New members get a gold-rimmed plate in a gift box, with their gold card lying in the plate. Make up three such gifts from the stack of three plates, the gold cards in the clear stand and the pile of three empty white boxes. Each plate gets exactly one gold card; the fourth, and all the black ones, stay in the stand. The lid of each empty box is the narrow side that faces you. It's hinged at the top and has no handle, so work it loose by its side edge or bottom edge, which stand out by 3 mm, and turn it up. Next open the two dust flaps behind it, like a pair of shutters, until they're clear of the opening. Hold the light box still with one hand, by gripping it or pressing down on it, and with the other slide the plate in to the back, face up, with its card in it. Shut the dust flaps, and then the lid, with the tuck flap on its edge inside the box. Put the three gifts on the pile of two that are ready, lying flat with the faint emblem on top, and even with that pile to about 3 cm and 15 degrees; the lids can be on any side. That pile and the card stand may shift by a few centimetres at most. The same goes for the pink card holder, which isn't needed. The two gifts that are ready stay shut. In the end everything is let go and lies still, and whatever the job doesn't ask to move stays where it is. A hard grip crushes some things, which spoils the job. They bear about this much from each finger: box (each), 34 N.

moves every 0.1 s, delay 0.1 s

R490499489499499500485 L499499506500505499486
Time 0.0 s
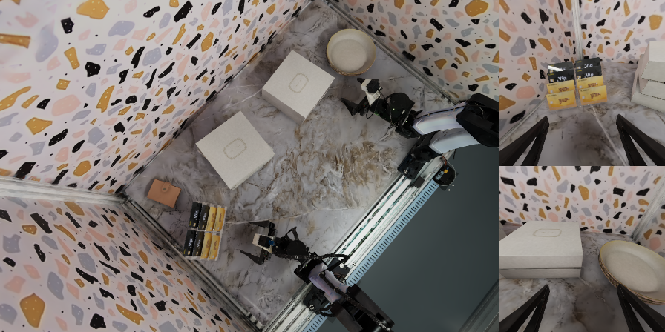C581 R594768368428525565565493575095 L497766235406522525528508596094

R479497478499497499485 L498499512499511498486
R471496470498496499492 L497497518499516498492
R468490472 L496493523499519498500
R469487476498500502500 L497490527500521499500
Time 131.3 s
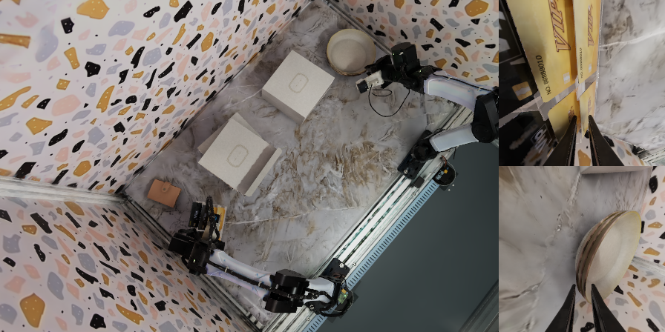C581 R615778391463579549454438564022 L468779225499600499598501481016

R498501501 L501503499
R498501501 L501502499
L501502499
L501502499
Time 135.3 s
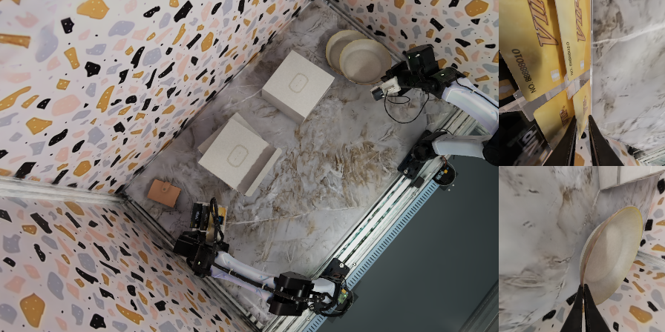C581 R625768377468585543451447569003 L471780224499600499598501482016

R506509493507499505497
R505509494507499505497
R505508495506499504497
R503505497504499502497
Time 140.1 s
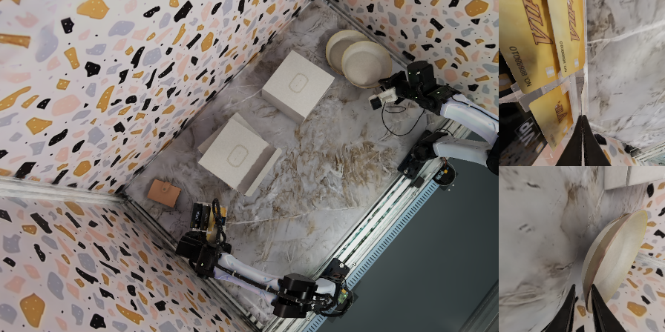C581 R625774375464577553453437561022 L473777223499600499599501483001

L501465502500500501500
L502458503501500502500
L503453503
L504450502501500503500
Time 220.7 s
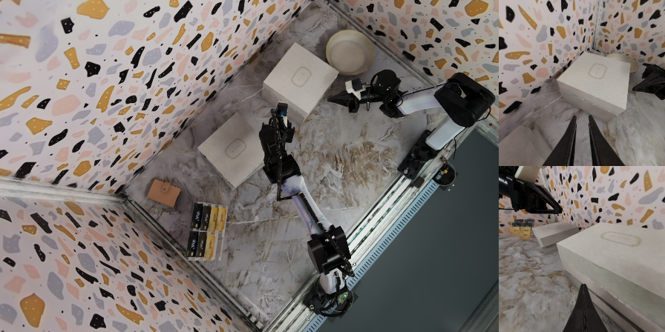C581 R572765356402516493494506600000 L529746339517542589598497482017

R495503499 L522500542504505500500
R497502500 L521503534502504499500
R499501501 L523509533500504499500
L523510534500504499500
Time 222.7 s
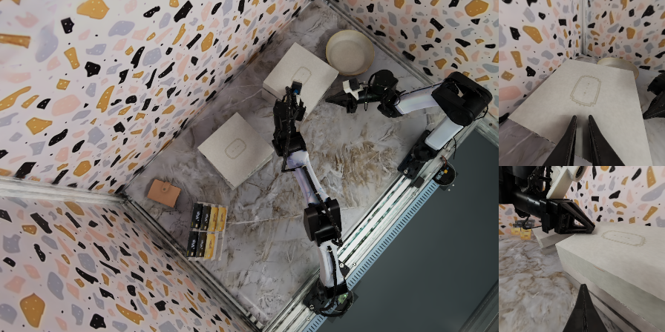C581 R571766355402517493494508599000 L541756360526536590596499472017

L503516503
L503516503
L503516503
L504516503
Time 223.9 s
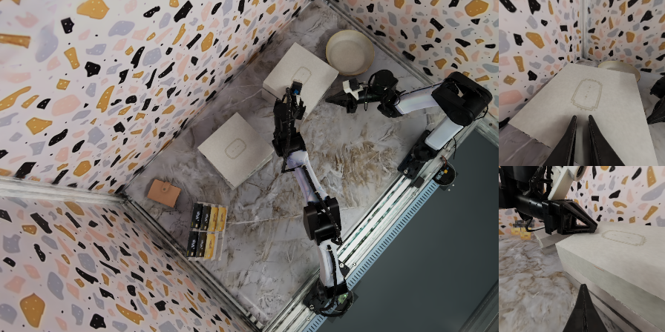C581 R571766355402517493494508599000 L541755362526532591596500473017

L502515498495500499500
L502514498495500499500
L502514498495500499500
L502514498495500499500
L502514498495500499500
L502514498495501499500
L502514498495500499500
L502514498495500499500
R495500502502504500500 L502514498495500499500
R491500503504507500500 L502514498495500499500
R491499504504507500500 L502514498496500499500
R492498507504509500500 L502514498495500499500
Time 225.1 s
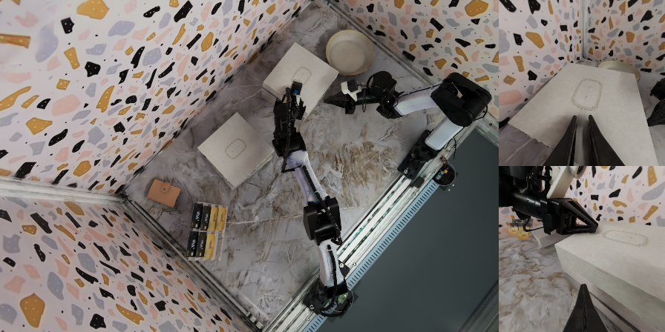C581 R569767354402518495497507600000 L541756362526532591596500473017

R493497509505510500500 L502514498495500499500
R493496508505510501500 L502514498496500499500
R493495508505509501500 L502514498496500499500
R494494509505510502500 L502514498495500499500
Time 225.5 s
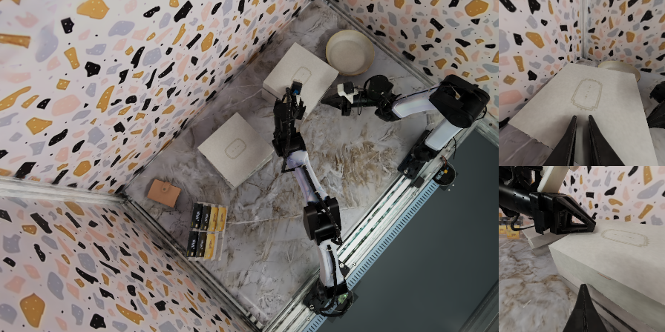C581 R567768355402520503504504600000 L541756362526532591596500473017

R494494509505510502500 L502514498495501499500
R494493509505510502500 L502514498495501499500
R496492510505509502500 L502514498495501499500
R498492511504508503500 L503514497495501499500
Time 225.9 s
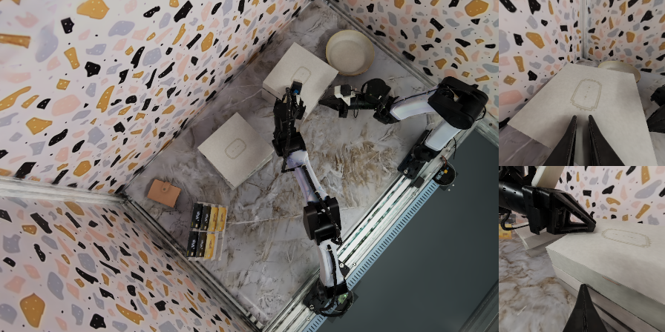C581 R565768354403522508508502600000 L541755362526532591596500473017

R499491512504507503500 L502514497495501499500
R500491511504506503500 L502514497495501499500
R500492511503506503500 L503514497495501499500
R500491511503506503500 L502514497495501499500
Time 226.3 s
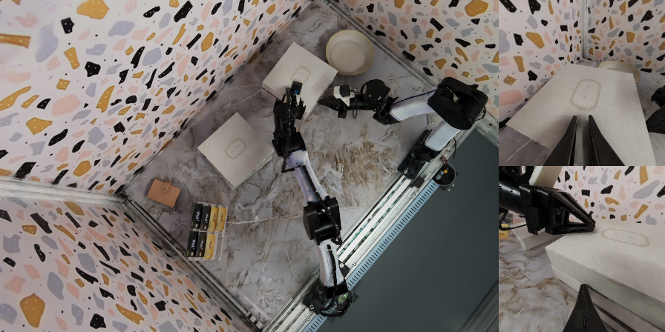C581 R565768355403522509509502600000 L541755362526532591596500473017

R500492511503505503500 L502514497496501499500
R500492509503504503500 L502514497495501499500
R500493507502503503500 L502514497495501499500
R500494505502502503500 L502514497495501499500
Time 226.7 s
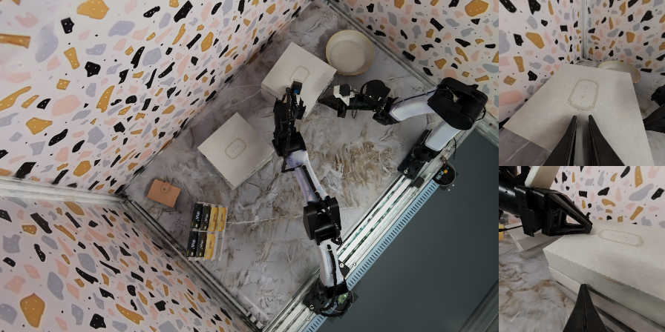C581 R565767356403521513513500599000 L541755362526532591596500473017

R500496502 L502514497495500499500
R500497500 L502514497496500499500
L502514497496500499500
R500501498 L502514497496501499500
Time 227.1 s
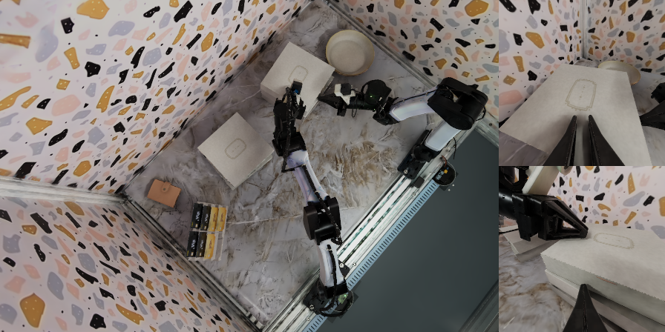C581 R565766357403518515515498599000 L541755362526532591596500473017

R500501498 L502514497496501499500
R500502498 L502514497496501499500
R500502498 L502514497496501499500
R500503498 L502514497496501499500
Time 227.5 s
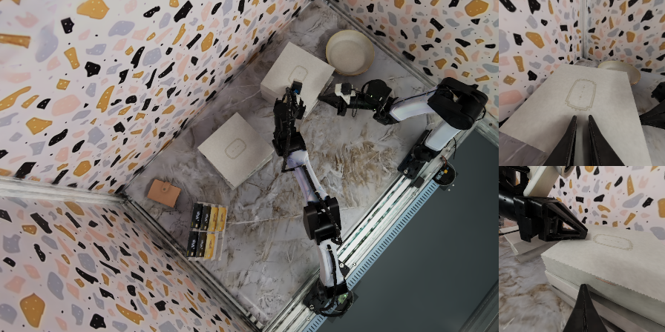C581 R565765357403517515515498599000 L541756362526532591596500473017

R500503497 L502514497496501499500
R500504498 L502514497496501499500
R500504498 L502514497496501499500
R507504496496493499500 L502499497498500500540
R514504494494487500500 L502483497500501500540
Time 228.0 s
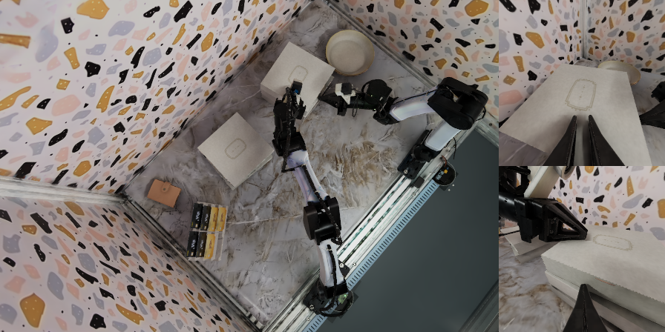C581 R565765358402517514514498599000 L541755362526532591596500473034

R513504493494487499500 L502484497499501500540
R514505485493483499500 L502469497502501501525
R515506479491478499500 L500454497505500501515
R512507480492481498500 L495454497506499501500
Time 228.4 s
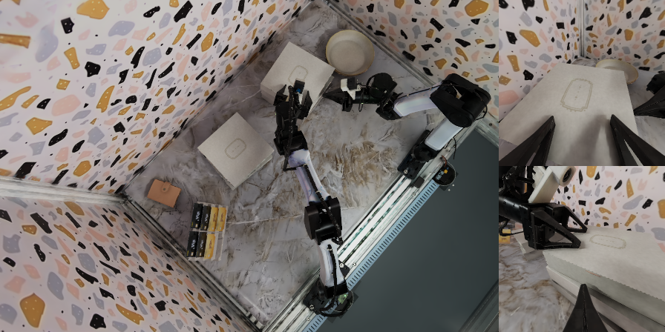C581 R569764359401514503504502600000 L544756362527535590596500471079

R516505490493492492500 L494443498508499501500
R517503497495502487500 L494432498511499501500
R522499504497509483500 L494421499514499502500
R519504505497509485500 L493422500516499502500
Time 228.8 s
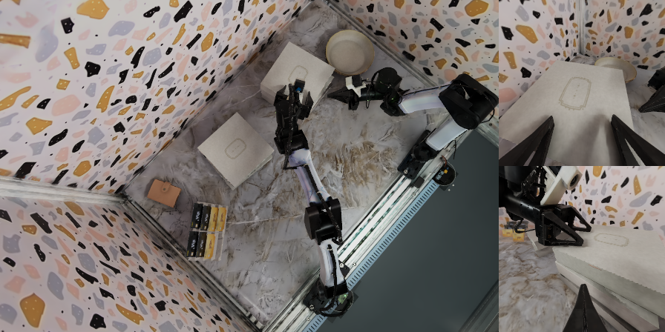C581 R574759360402518502503504600000 L544756361528539588596498471079

R513517501495506486500 L493422500517499503500
R508526497493502488500 L493423501518499503500
R505522495494500490500 L493423501518499503500
R504516495496499493500 L493423501518499503500
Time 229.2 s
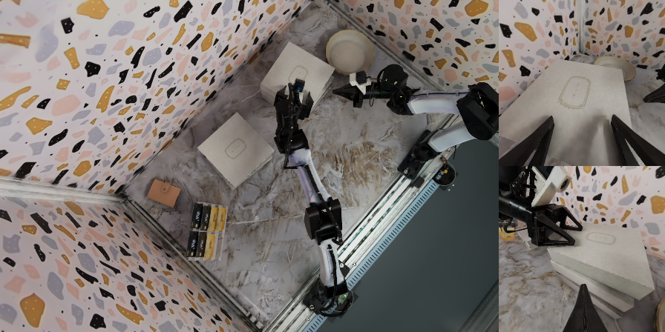C581 R576760361403525507509505599000 L544756361528539588596497471079

R503513495497499494500 L493423501518499503500
R503509496498499496500 L494424501518499504500
R509503503499505492500 L496418501519500504500
R508500504499505493500 L498427500517500504500
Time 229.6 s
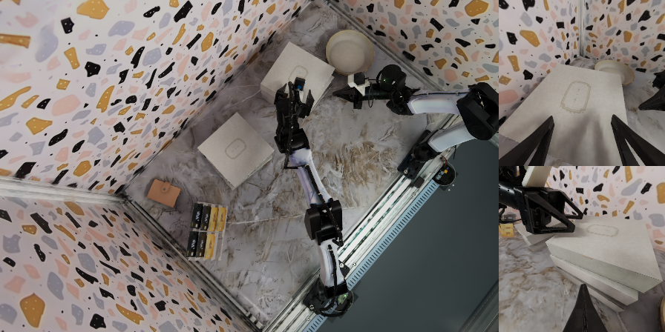C581 R577764360405530507510507599000 L544748361527535590596498472079

R514493511501510491500 L498445500514500504500
R518492517501513488500 L499470499509500502500
R524493521501517484500 L498487500505500501500
R526493522501519482500 L498491500504500501500
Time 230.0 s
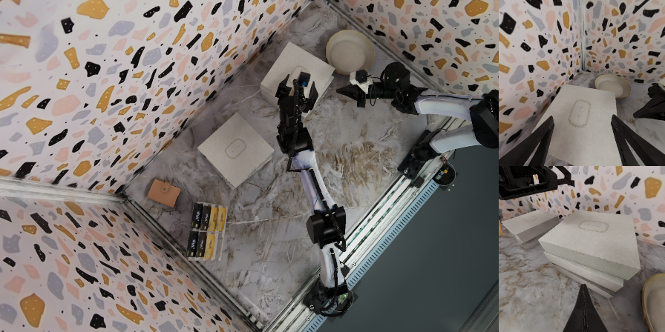C581 R582760364410539518521504598000 L544736362526527593596502472079

R520501515499514486500 L498492500504501501500
R514507508498509490500 L498493500503501501500
R508511503497505494500 L491497487501498501500
R504506501498502497500 L482501474498496501500
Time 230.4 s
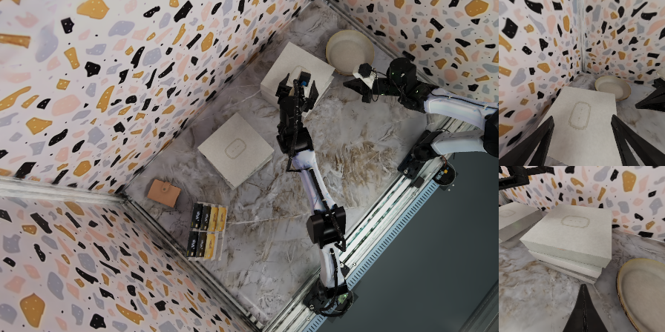C581 R587760368417549528532501595000 L544735362527525593596503472079

R502501501 L478502468497495500500
L473497466499494501500
R500498501 L473497466499494502500
R499497501 L478502468498495501500
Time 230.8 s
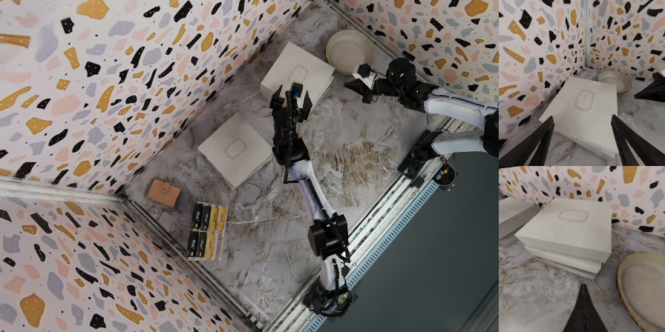C581 R587761368418550528533501594000 L536736350521529593598501478079

R499497501 L478505468497495501500
R499497501 L478507467496495502500
R499497501 L479508468496495502500
R499497501 L478508467496495502500
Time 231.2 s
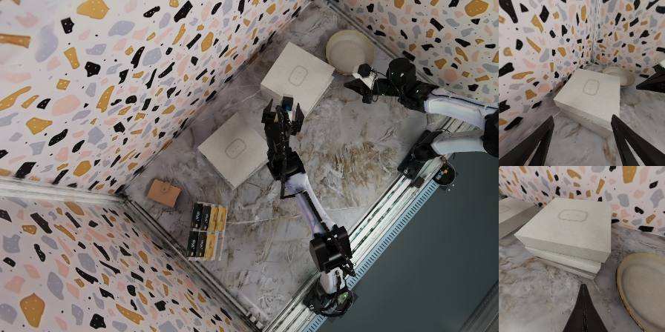C581 R587760368418550528533501594000 L529737339515533593599500484079

R499497500 L477509465496495501500
R499498500 L479510467495496501500
L479510466495496501500
L479512465495496501500
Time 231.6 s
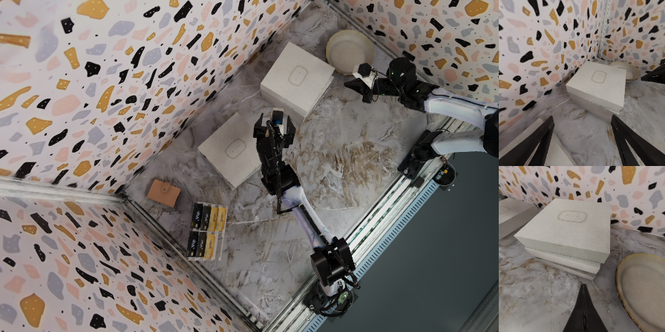C581 R587760368418550528533501594000 L520737329508535593600500491079

L483515466494497500500
L482516465493496499500
L481517463492496499500
L484518464492497499500
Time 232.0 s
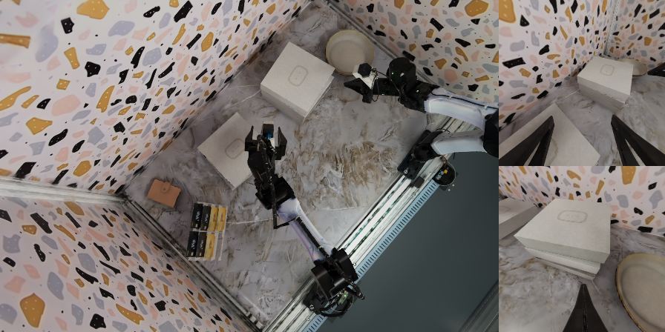C581 R587760368418550528533501594000 L513738318502537593600500497079

L483519463492497498500
L483520462491497498500
L485521464491497497500
L485522463491497497500
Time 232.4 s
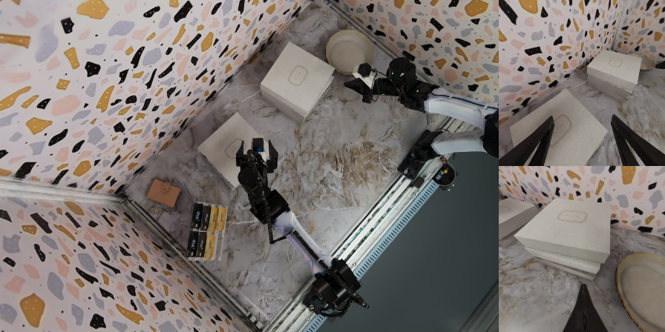C581 R587760368418550528533501594000 L505739307496541591600501504079

L485522462491497497500
L487522464491497497500
L486522463491497497500
L487522464491498496500
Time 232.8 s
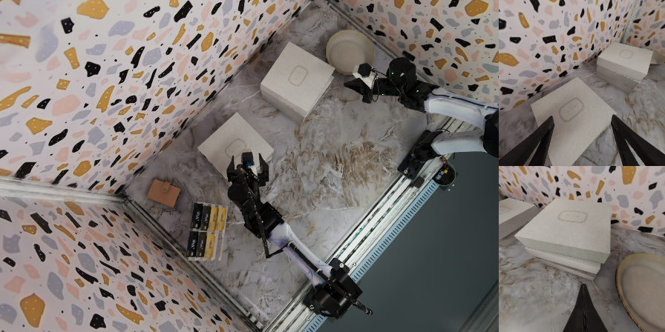C581 R587760368418550528533501594000 L498741297490545589599501511079

L489522465491498496500
L495521475493500496500
L499520479493500496500
L501519482494501495500
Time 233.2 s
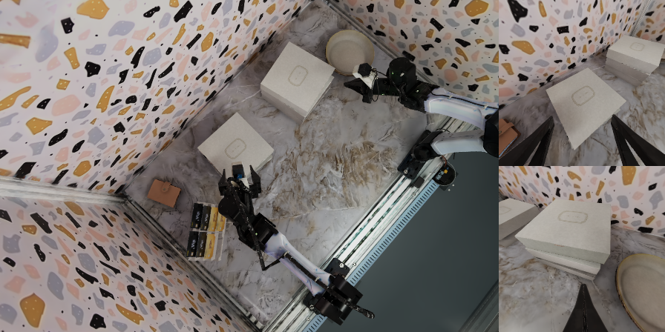C581 R587760368418549528533501594000 L492742288486548587599502515079

L500518481494501495500
L499517481494500495500
L501517484494501496500
L504516487495501496500
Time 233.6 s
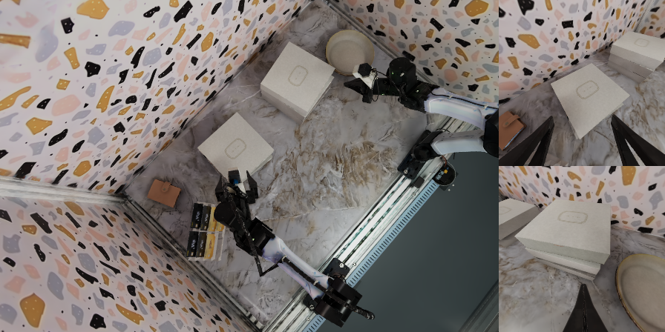C581 R587760368418549528533501594000 L489743284484550585598501517079

L504515488495501496500
L503515488495501495500
L503516488495501495500
L504515490496501495500
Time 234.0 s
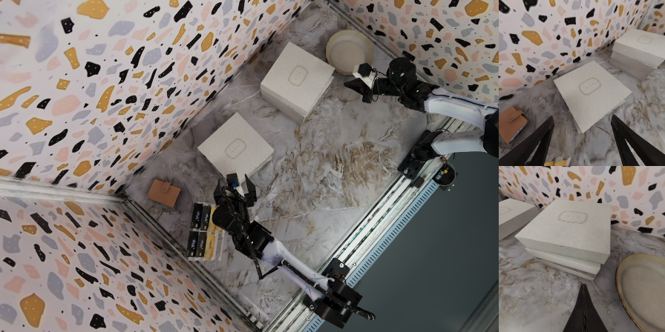C581 R587760368418549528533501594000 L488744281483551584598502519079

L505514493496502496500
L507513495497502496500
L507513496497502496500
L507513496497502495500
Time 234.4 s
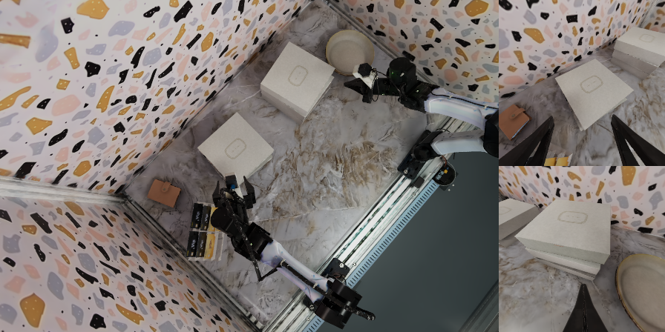C581 R587760368418549528533501594000 L487744280483552584598502519079

L507513496497502495500
L506512496497502496500
L505511497497501497500
L503508499
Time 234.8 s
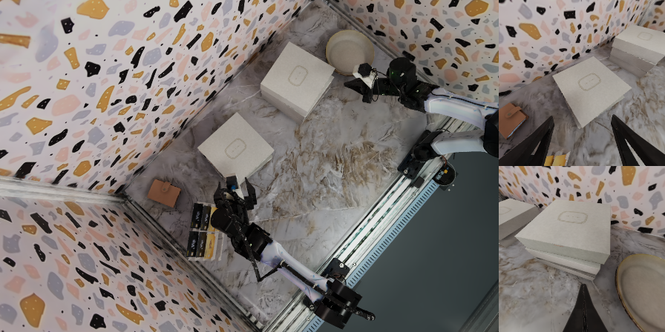C581 R587760368418549528533501594000 L489746279486554583598500517079

L501505500
L500502501
hold
hold
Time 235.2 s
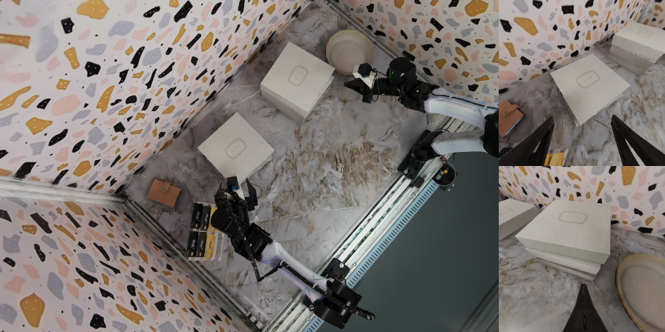C581 R587760368418549528533501594000 L489747279486555583599499517079

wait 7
R491500488500500500540 L502513498502499500500
R482499476501500501540 L505524495504498501500
R475500467501501501540 L509534493506498501500
R484503477500503500540 L505518496506498502500
R488507481499505500534 L501507498510498506500
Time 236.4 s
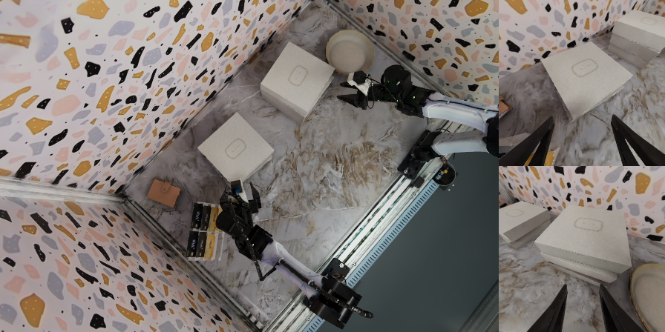C581 R579757358415547524527499596064 L494761276488557582598494518079

R487507481499506500516 L499504499512497508500
R481507472499505500500 L504515495512497506500
R486507480499505500500 L502506497510497505500
R486509484499507500500 L497502502511498506500
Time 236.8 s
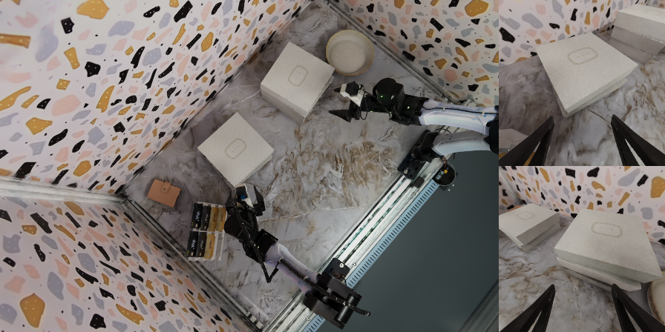C581 R572757348414546523526499597079 L497769274485552584598495521079

R484511483499507499500 L495504504511498507500
R478512475499506499500 L498516502510498505500
R484510483499506499500 L500515501508498502500
R481505487500507501500 L494504507507498503500
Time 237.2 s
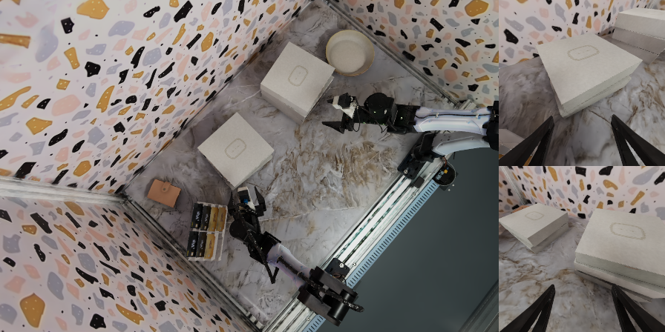C581 R567760339415547522525500597079 L497775274481546587597497523079

R476502486500507503500 L488492513506499504500
R470502479500506503500 L485491518505500504500
R478502485500505503500 L487492514504499503500
R478503488501506503500 L491492510503499503500
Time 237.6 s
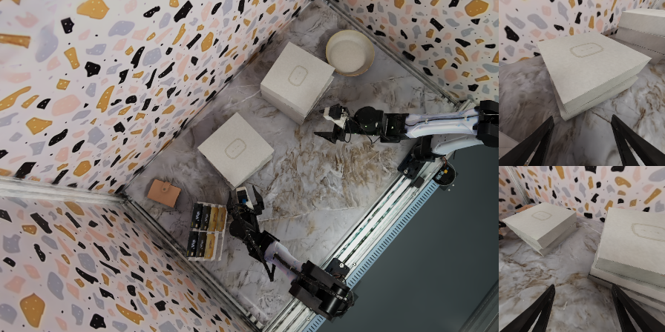C581 R560761331414547522525500597079 L493775276480543588597498524079

R475504486501506503500 L496493507503500502500
R468507479501506503500 L497494506
R477505484500505503500 L496494505
R478506487500506503500 L496494505
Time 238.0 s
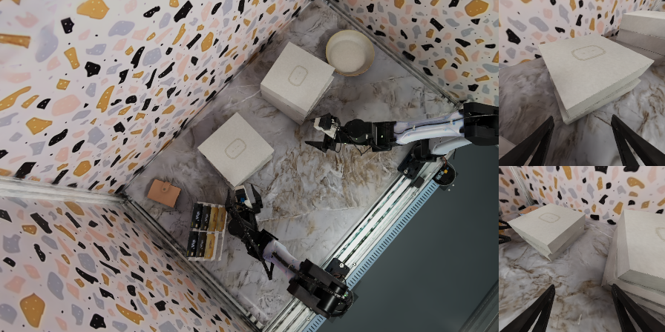C581 R551763323414545523525500597079 L493775277479542588597498524079

R475507487500506503500 L497494505
R468510481501506503500 L498496504
R477509484501504502500 L499498502
R478510485501505502500
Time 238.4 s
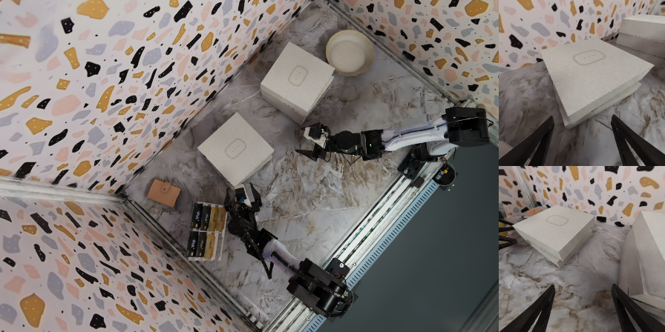C581 R543766316413544523525500597079 L492773278479540589597499524079

R476510486500506503500
R469513480500505503500
R478512484500504502500
R479512487501505502500
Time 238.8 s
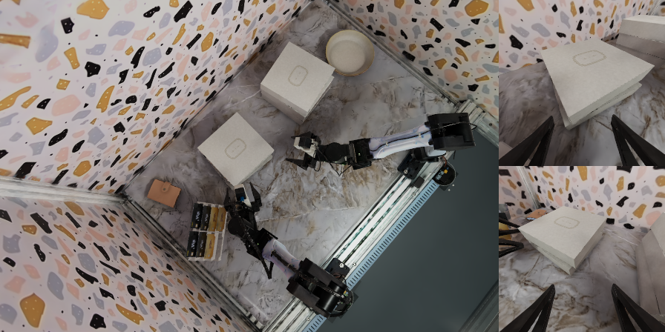C581 R535768309412542523525500597079 L492773278479540589597499524079

R479510491501505502500
R477511490501505502500
R481513489501504501500
R487512493500504500500
